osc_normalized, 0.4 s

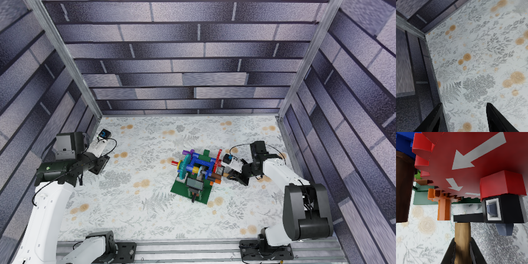R 279 -191 97, 16 62 -77, 93 -35 -8, 17. L 285 335 272, 67 7 -74, -35 -85 -39, 56. Camera -115 -36 903, 63 -1 -78, -2 -100 0

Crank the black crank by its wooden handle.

[0.049, -0.015, -0.034, 0.002, 0.006, 0.011, 1.00, 0.000, 0.000, 0.000, 0.000, 0.000, 0.000, -0.17]
